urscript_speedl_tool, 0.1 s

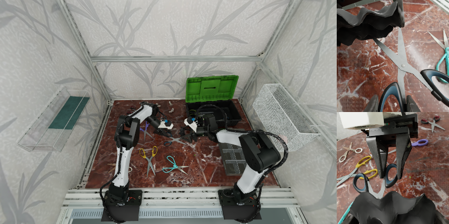R 81 761 448, -90 39 17, 27 21 94, 77. L -7 790 457, 72 58 -37, -45 -1 -89, 29. Camera 879, -1 77 63, 100 1 0

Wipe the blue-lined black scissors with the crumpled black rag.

speedl(in_tool([0.026, 0.027, -0.076, -0.16, 0.09, -0.06]), a=5) # right
rq_move(155) # right
speedl(in_tool([0.000, 0.000, 0.000, 0.00, 0.00, 0.00]), a=5) # left
rq_move(255) # left
